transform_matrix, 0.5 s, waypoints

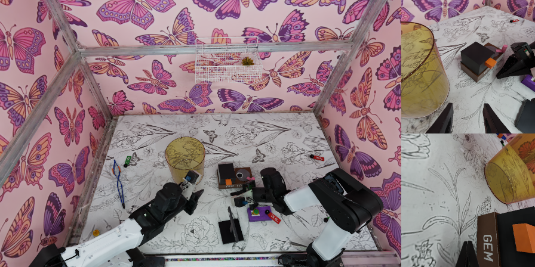R 258 -60 34, 27 81 -52, 80 12 59, 0. L 234 87 143, 67 -58 -47, -66 -75 0, 36. Camera -117 66 887, 64 0 -77, -2 -100 -2
right matrix: -0.544 0.796 0.267 0.258 0.574 0.121 0.810 -0.060 0.612 0.594 -0.523 0.034; gripper: 0.000
left matrix: 0.355 -0.657 0.666 0.234 -0.309 -0.754 -0.580 0.087 0.882 0.000 -0.470 0.143; gripper: 0.036

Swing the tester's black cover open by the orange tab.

right matrix: -0.576 0.777 0.253 0.263 0.528 0.117 0.841 -0.054 0.624 0.618 -0.478 0.046
left matrix: 0.356 -0.655 0.666 0.234 -0.308 -0.755 -0.579 0.087 0.882 0.001 -0.470 0.143; gripper: 0.037
